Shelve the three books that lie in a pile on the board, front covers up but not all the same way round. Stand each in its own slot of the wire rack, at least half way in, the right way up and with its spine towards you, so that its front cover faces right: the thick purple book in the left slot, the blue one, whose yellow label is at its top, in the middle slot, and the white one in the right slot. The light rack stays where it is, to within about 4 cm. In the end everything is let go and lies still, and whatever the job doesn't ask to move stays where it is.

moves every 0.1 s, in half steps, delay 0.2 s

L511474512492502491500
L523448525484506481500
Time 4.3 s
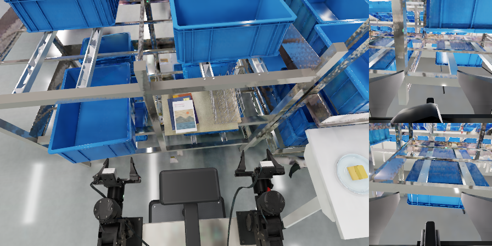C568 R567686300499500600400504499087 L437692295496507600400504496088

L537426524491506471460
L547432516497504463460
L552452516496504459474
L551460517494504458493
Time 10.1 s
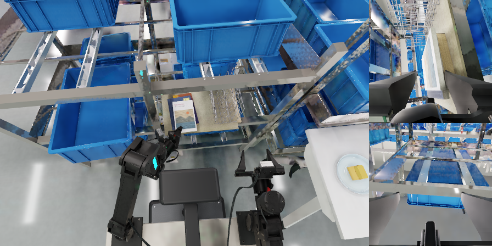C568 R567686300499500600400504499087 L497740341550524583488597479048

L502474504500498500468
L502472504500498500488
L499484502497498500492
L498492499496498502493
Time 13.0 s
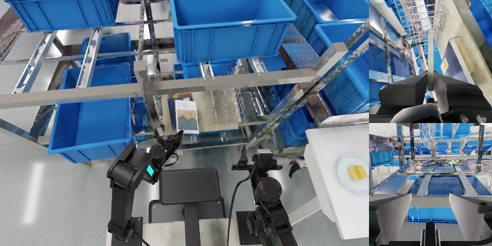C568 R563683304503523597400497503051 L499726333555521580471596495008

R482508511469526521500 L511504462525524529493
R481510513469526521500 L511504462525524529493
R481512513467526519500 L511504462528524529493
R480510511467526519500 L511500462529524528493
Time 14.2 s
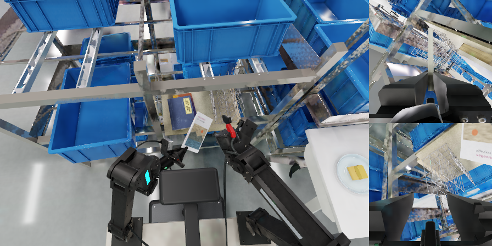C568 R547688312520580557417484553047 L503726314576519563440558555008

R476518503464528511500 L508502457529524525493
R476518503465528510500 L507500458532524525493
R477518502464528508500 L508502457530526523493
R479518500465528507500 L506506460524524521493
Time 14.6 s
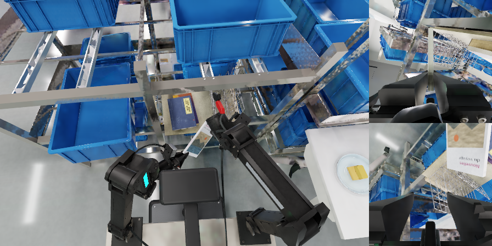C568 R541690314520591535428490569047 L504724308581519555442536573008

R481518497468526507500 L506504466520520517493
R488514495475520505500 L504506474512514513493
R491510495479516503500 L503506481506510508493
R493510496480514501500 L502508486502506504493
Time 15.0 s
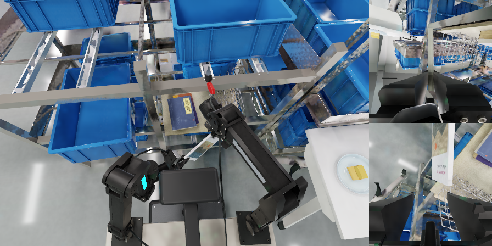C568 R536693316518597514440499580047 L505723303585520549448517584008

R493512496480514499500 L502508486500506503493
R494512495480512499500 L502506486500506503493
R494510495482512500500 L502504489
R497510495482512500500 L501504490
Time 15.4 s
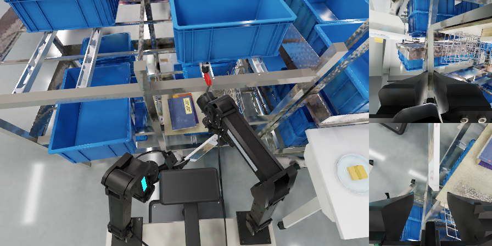C568 R533694317516599503446506584047 L505724301585521548449513585008

R501508493489508498500 L501506490
R505506491491504498500 L501506490
R505504494494502498500 L501506490
R505504494495502496500 L501506493
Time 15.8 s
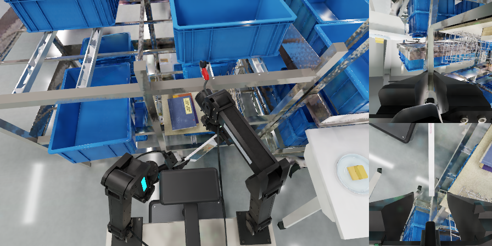C568 R531695317514599496451510586047 L506723301586521547450512586008

R507504495495502496500 L501504496
R507504495495502496500
R505504497
R504502498
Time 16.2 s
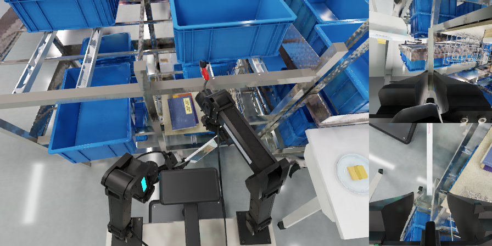C568 R531695317514599495451511587047 L506724300586521546451512586008

hold
hold
hold
hold
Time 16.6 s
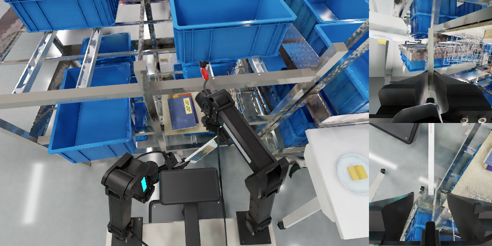C568 R532695316515599494452513587047 L506724300586522546451513586008

hold
R504520498
R507536498
R506540500
R500524503
R500518503503498500500
R502518501
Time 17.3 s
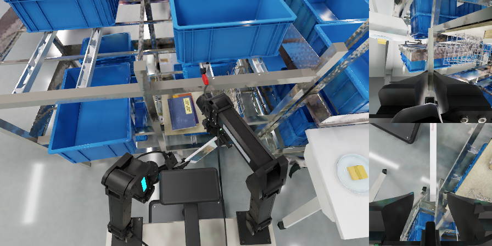C568 R533702316516598493453514587047 L506724300586522546451513586008

R503518500
R500516500
R502514501
R502512501
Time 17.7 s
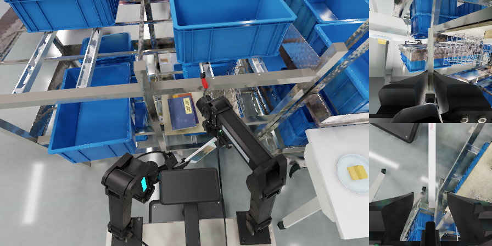C568 R533705316517598493453514587047 L506724300586522546451513586008

R500508500
R500506500502498501460
R501506498500498500460
R500504500500498500469
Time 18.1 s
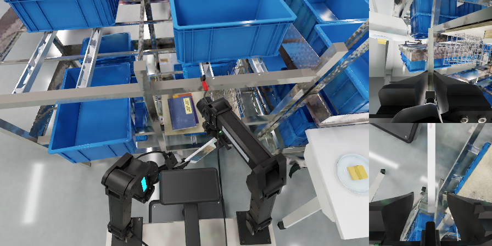C568 R534708316517598493453514587040 L506724300586522546451513586008

R500502500500498500489
R501500498500498500492
R501500498500498500492
R500502500500498500493
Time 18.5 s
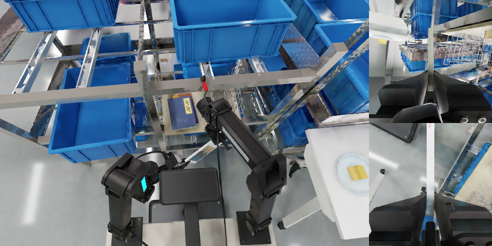C568 R534708316517598493453514587009 L506724300586522545451513586008

hold
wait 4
L500498500500500500537
L500498500500500500537
R503498500 L490498494500500500527
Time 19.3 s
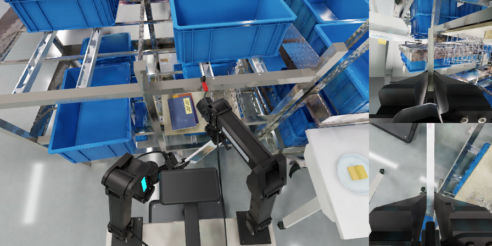C568 R534708316517598494452514587009 L506724300586522545451513586013

R506500502 L481500489499500502507
R515498507506498500493 L471494485
R522496511510494498493 L467494483
R527488515518486494493 L475498486
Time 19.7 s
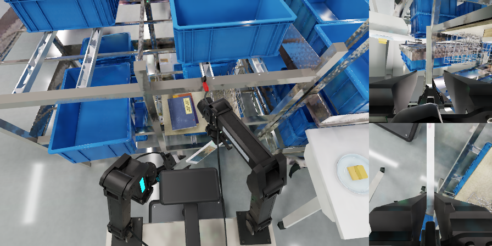C568 R535709316517598493451514586009 L504723299586521546451512587044

R530482518524478494493 L484502488
R530478518528472492493 L492506501491496498500
R530476520532472491493 L495510509485492495500
R528478519533470489493 L495514525477484490500
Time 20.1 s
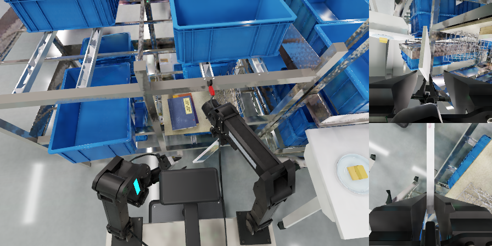C568 R541707317521598506443508582009 L499722297586521546451512586044

R527478521533470489493 L494516534471478488500
R527478523533470489493 L492518540466474484500
R529478525535470490493 L492520540465472483500
R527478526535470490493 L490520539466472481500
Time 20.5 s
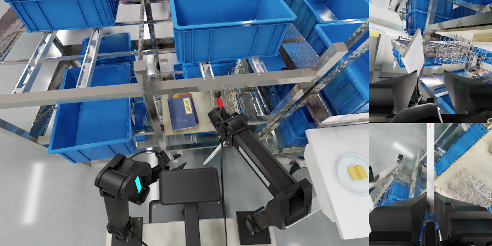C568 R547704318525593527428499570009 L499724302583521551445525579044

R525478527535470490493 L490520539466472481500
R525480527536470489493 L490520539467472480500
R525478527538468490493 L489520538467472480500
R525478529538468490493 L488520535469472478500
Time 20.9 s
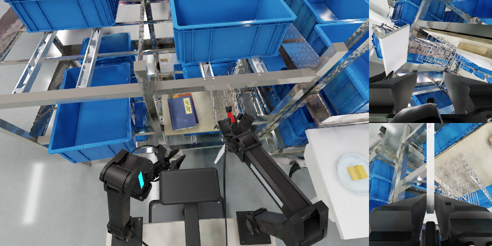C568 R554702319524585548416494554009 L497727309576523561437546562044

R522476530539468491493 L488522535470474477500
R518478528538466493493 L487522534470474477500
R516476530538466493493 L486520535473472477500
R516476530539466491493 L486522535473472477500
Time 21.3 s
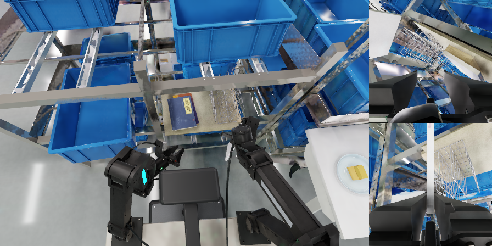C568 R561702321519572566407492535009 L496730316569524568436564542044

R515474529539466491493 L484522534473472474500
R516474527542464491493 L484520531474472472500
R516472527542464491493 L484520531475470473500
R513472525542464491493 L484520531477470472500
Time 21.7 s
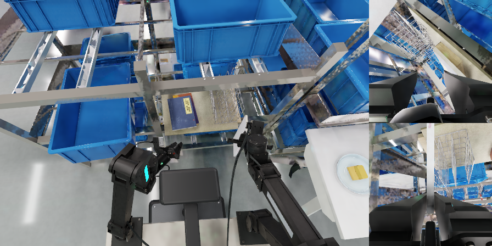C568 R567703323509559580401494516009 L494734322562525575442579521044

R510468525542464491493 L482522530477472472500
R505468522535470493493 L481522528478472470500
R500466518529478494493 L482522527478472470500
R494468513521486497493 L481522526481472470500
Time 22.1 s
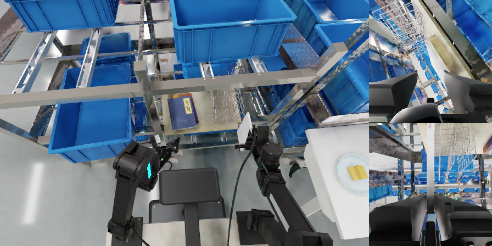C568 R572704325497544590400498497009 L491737328553525581456590501044

R491472511516490500493 L482520521484476473500
R491474511513494500493 L485518514486482480500
R492476509511494502493 L490514512489484482500
R493476508510496501493 L488516511489484485500
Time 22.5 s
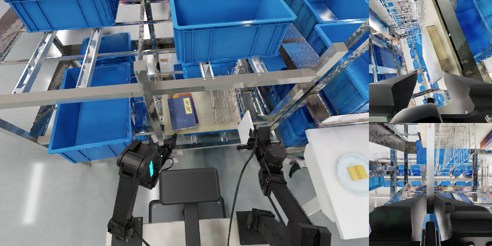C568 R572703326492538592400501491009 L489740332545525586473595486044

R493476508510496501493 L488516511489484485500
R493480508507496501493 L488514508492488488500
R495488506504498501493 L489516506491488489500
R497492503 L489516506491488489500
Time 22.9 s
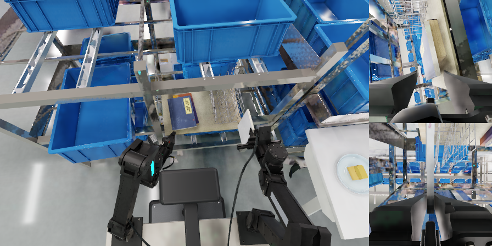C568 R572701327491536593400501490009 L488741335540525588484597480044

R500494503 L490514505492490493500
R502496501 L494514500496496499500
L496512499
L496510499
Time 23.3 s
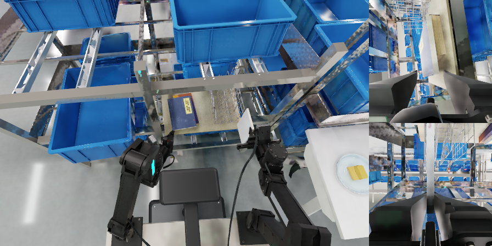C568 R571700327490534593401501489009 L487742336537524590491597477044

L497508497
L497508497
L497506497
L496506499
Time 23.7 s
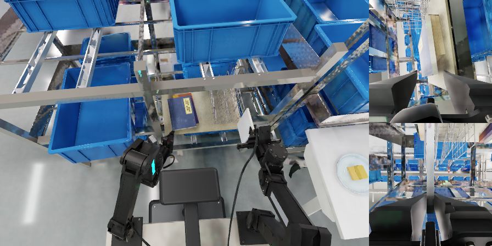C568 R571700328490534593401501489009 L487742336537525590491597477044

L497504500
hold
hold
hold
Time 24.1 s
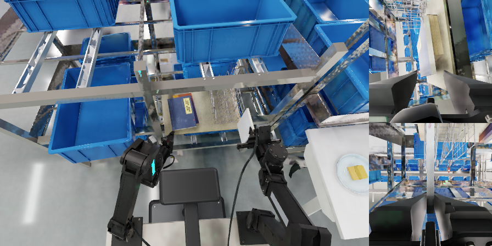C568 R571700328490534593401501489009 L487743336537526589491597476044

hold
R497508519 L507502519
R494516537502500501493 L514502536
R491518547 L517506541497498500500
R493512552 L517510538
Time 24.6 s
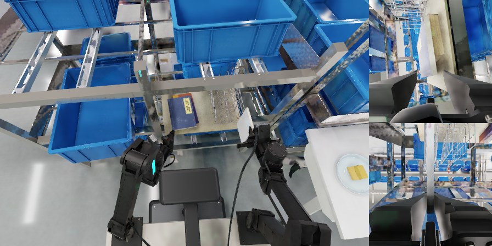C568 R571700329490535593401501489009 L487743337537525590491597476044

R494508556 L511508530
R494510556 L509506521
R493514554 L505498510497500500460
R491516556 L503488503498500499460
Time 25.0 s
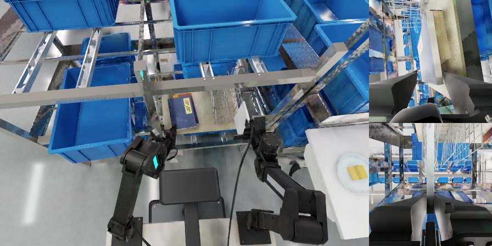C568 R570705340490535593401500489009 L490743345535526590490597476044

R494516550 L502474504501500498472
R496516544503500503493 L503466505503500497486
R500520534502500507493 L502476501498500499488
R502520525499500510493 L503478500497500500488
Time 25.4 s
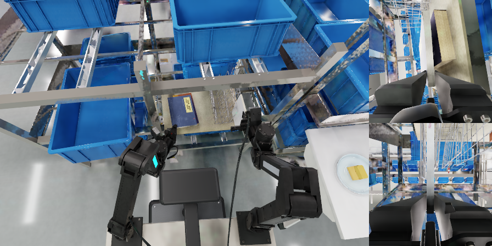C568 R569708350490534593401500489009 L490741346535526590490597476014

R504516517499498510493 L501480498497500500489
R505512510499498510493 L503482497
R500508503500498506514 L502480491
R497504500500498503512 L503476490
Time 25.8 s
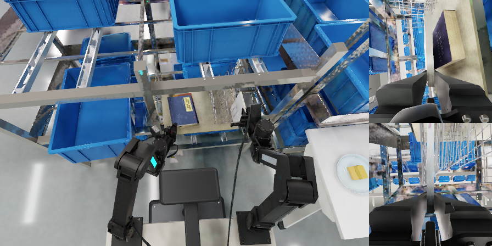C568 R570711355488534593401494489009 L490736346535527590490596475012

R496504499500498500509 L503476490
R497510497 L504480493
R498512496 L504486495
R498512496 L504484495
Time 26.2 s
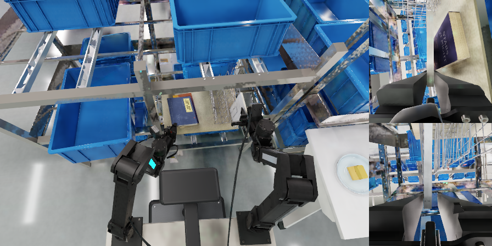C568 R570711356487532594401493489020 L490733345535528590489596475011

R498510496 L504480495
R498508496 L504476495
R498506496 L504474498
R500506497 L504476501504500495490
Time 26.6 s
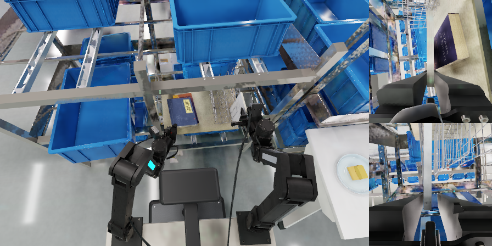C568 R570711356487532594401493489020 L490732343535529589489596473011

R498504499 L505478504507500495490
L503480505507500495490
L505480507507500495490
L505480507507500495490
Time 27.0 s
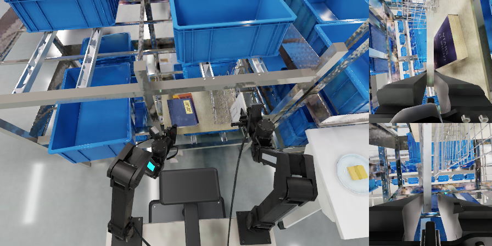C568 R569712355487533593401493489020 L490731342535531589488595472011

L505480507507500495490
L503480505507500495490
L503484505505500497490
L502490504
L502494501
hold
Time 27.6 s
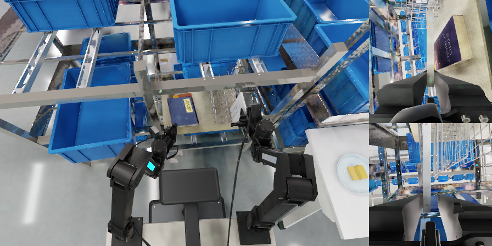C568 R569712355487533593401493489020 L491729343535528589490596474011

hold
hold
hold
R504494471 L506494481508510509490
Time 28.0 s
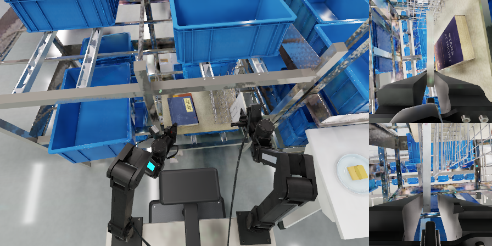C568 R569712355487533593401493489020 L491728343535527590490596475011

R506490441499502502500 L513488464516518519490
R508486454 L515488468514518517490
R500486460497506503500 L517484467517520520490
R495486454490510505500 L517482459520522525490
R488484458481518507529 L518482452523526528490
